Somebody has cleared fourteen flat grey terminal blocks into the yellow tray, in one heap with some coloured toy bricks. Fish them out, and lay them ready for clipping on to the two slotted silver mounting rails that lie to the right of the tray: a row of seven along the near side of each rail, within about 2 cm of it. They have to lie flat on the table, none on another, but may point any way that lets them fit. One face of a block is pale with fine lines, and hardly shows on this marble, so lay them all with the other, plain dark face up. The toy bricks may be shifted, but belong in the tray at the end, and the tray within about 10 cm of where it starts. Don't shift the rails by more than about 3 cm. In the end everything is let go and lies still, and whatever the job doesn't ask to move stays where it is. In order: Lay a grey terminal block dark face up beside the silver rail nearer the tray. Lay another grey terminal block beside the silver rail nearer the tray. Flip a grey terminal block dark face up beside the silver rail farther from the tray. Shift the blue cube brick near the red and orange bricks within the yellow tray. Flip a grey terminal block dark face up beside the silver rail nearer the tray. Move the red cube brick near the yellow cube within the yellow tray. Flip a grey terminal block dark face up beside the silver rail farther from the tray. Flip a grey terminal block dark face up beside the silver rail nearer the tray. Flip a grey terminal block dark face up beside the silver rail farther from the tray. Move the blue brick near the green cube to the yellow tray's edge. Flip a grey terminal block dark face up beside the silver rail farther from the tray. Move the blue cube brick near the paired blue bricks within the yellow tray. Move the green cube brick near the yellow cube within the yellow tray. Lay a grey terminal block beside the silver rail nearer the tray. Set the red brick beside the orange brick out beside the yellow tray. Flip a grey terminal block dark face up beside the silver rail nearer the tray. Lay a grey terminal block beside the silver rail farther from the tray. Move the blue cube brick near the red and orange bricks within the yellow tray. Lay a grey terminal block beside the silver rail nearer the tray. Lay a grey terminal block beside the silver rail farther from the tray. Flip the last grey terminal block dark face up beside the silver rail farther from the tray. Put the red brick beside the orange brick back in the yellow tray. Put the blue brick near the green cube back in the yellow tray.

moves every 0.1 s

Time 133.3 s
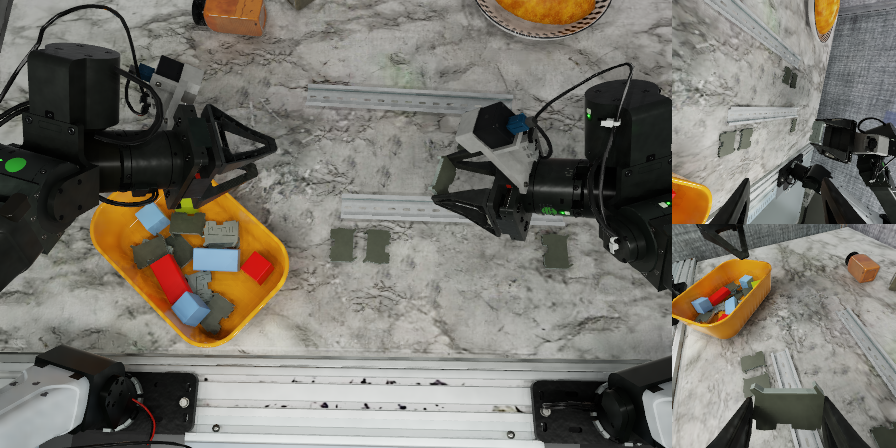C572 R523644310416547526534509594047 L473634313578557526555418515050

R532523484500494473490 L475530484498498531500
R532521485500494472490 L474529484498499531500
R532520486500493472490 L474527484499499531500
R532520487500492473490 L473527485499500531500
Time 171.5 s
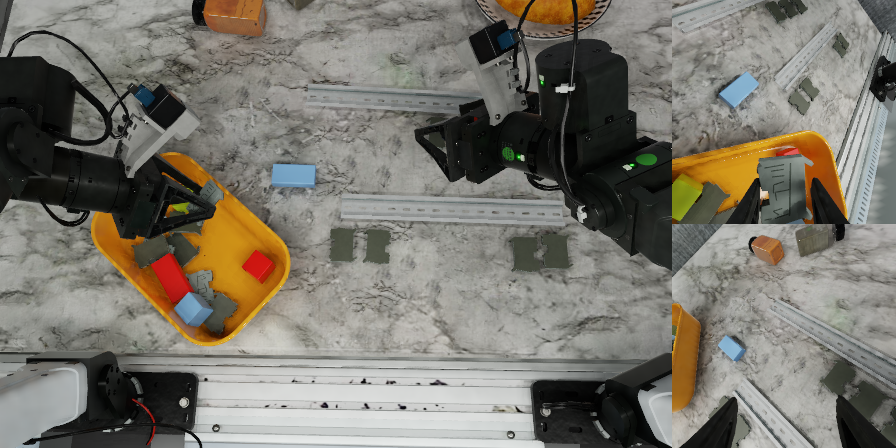C572 R522642328438557553577531556068 L456644305574566507551451429035

R479467489524479518500 L525464510488487475490
R479466489524479519500 L527466512488488475490
R479465487524479519500 L529469514488489475490
R480464486525479519500 L530473513487490474490
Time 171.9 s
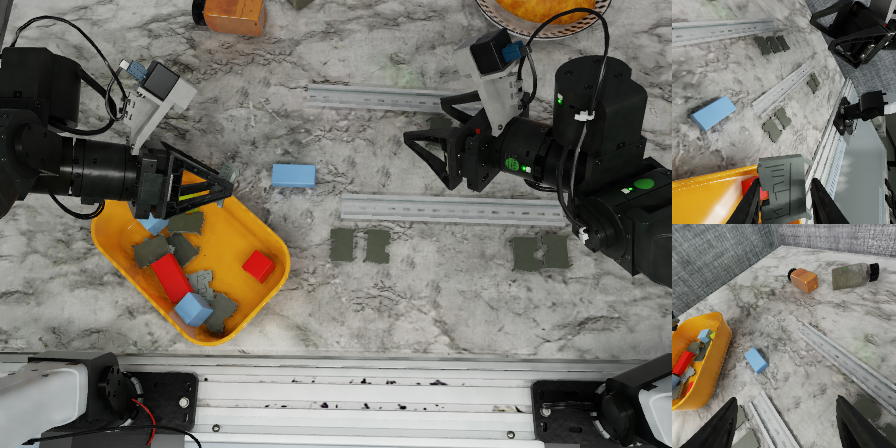C572 R517637326422537550562530573068 L464637308586551508547431445035

R481465485525479518500 L530475513487490475490
R482469484524479517500 L529474514488491476490
R483470483524479517500 L529470517490492477490
R483469481524479517500 L528469519491493478490
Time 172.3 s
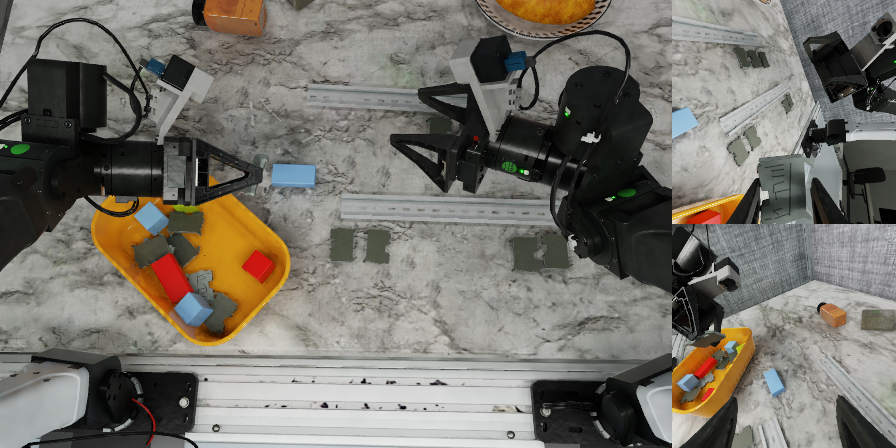C572 R511631325410517541544522587068 L473635310593535509536414463035

R484469480524480517500 L528468519492494479490
R485468479524480518500 L527467519493494480490
R482469479523481517500 L527468519493494480490
R479470478522481516500 L526469519492494480490
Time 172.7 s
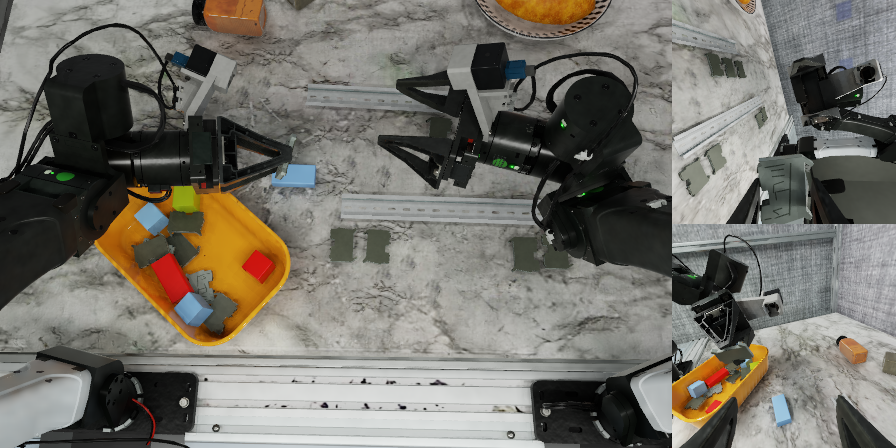C572 R507628323404498529528512595068 L482631313597521510523405478035

R484472480518485512500 L524470519492494481490
R491473483515489509500 L520469518494493482490
R498477486511494506500 L516469517497493484490
R500485488507496504500 L509473513500494488490
